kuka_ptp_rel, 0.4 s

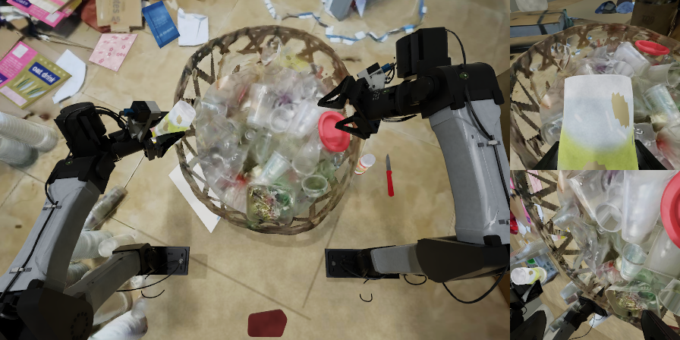R joints 7 97 102 -76 -38 38, 347 -166 462, 19 64 -75, -35 -67 -66, 79. L joints 6 73 49 -14 56 36, 337 208 417, 53 -77 -35, -83 -55 -4, 58. Camera 82 2 964, 25 1 -97, 1 -100 -1

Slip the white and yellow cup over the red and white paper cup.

R: PTP_REL {A1 5.07, A2 1.82, A3 0.42, A4 3.88, A5 -0.13, A6 -0.16}
R: GRIP(78.0)
L: PTP_REL {A1 -16.53, A2 15.16, A3 8.63, A4 15.97, A5 0.76, A6 1.40}
L: GRIP(55.6)
